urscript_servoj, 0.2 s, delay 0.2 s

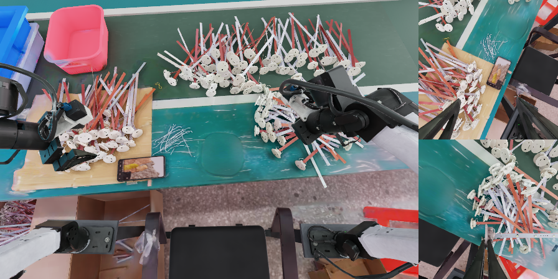R joints 29 88 78 -60 5 -10, 310 -245 165, 33 10 -94, 60 -79 13, 3. L joints -1 71 73 -76 27 55, 239 321 218, 25 -46 -85, -86 -50 1, 91. Camera 49 3 708, 37 1 -93, 2 -100 0
servoj([0.4981, 1.5439, 1.3639, -1.0511, 0.0853, -0.1799]) # right
rq_move(247) # right
servoj([-0.0188, 1.2334, 1.2808, -1.3297, 0.4733, 0.9586]) # left
rq_move(3) # left

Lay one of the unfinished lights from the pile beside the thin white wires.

servoj([0.5966, 1.5559, 1.3740, -1.0345, 0.0899, -0.1926]) # right
rq_move(255) # right
rq_move(0) # left
